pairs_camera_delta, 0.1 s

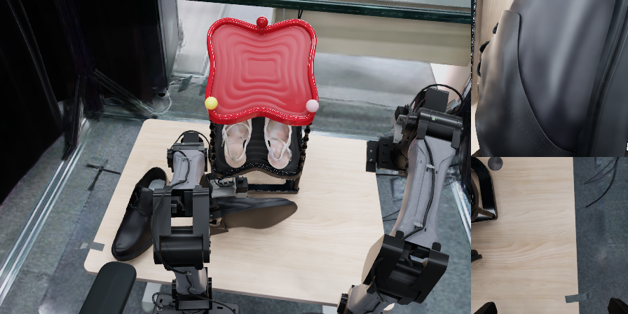R 350 23 912, 2 28 96, 99 13 -6, 92. L -56 137 1070, 29 56 78, 11 79 -61, 85. Camera 974, 1 -68 -73

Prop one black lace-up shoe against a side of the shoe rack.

R: position x=+0 y=+0 z=+0 | L: position x=+0 y=-14 z=-8 rotation rx=+2.7 ry=+0.5 rz=-0.2 grip=-41
